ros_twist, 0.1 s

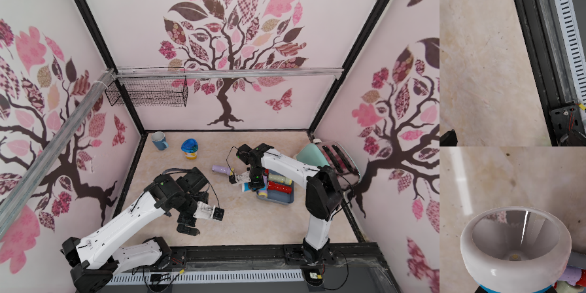R 269 -102 110, -5 -4 -100, 100 0 -5, 36. L 95 132 219, -4 -33 -94, -96 28 -6, 93. Camera -125 66 879, 64 -1 -76, -2 -100 0

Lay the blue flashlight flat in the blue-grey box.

right_twist: {linear: {x: -0.023, y: -0.211, z: -0.004}, angular: {x: 0.00, y: 0.00, z: -0.45}}
right_gripper: {position: 0.014}
left_twist: {linear: {x: 0.000, y: 0.000, z: 0.000}, angular: {x: 0.00, y: 0.00, z: 0.00}}
left_gripper: {position: 0.094}
